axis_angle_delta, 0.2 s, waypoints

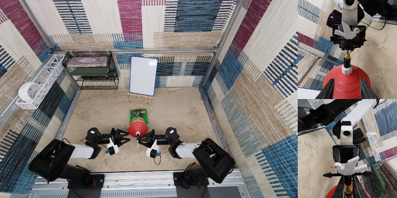R 170 -10 181, -2 100 1, 45 0 89, 9. L 200 61 164, 6 -100 1, -46 -3 -89, 41. Camera -107 -65 902, 62 -1 -78, -2 -100 -1

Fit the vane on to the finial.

right position: 0.2 0.0 -0.2; rotation: -0.42 0.90 -0.07 0.4; gripper: 0.0
left position: 0.0 0.0 0.0; rotation: -0.17 -0.93 -0.34 0.1; gripper: 4.2
